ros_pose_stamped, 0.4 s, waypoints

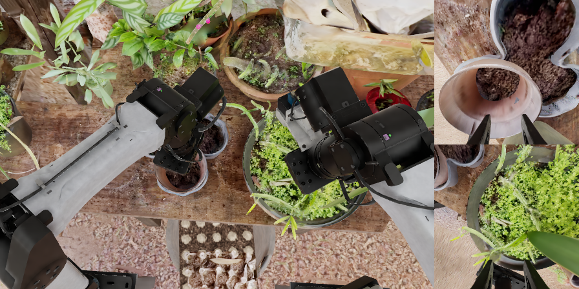R 232 -151 221, 17 9 -98, 50 -86 1, 36. L 273 71 116, 3 -3 -100, 95 -31 4, 36. Camera 51 -7 797, 35 2 -94, 5 -100 0
right_pose: {position: {x: 0.2322, y: -0.1506, z: 0.2213}, orientation: {x: -0.961, y: -0.259, z: -0.095, w: 0.020}}
right_gripper: {position: 0.0355}
left_pose: {position: {x: 0.2733, y: 0.0715, z: 0.1164}, orientation: {x: 0.810, y: 0.585, z: 0.003, w: 0.020}}
left_gripper: {position: 0.0356}

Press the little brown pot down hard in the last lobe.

right_pose: {position: {x: 0.2321, y: -0.1506, z: 0.2212}, orientation: {x: -0.961, y: -0.260, z: -0.094, w: 0.020}}
right_gripper: {position: 0.0359}
left_pose: {position: {x: 0.2635, y: 0.0784, z: 0.1392}, orientation: {x: 0.811, y: 0.586, z: -0.001, w: -0.004}}
left_gripper: {position: 0.0360}
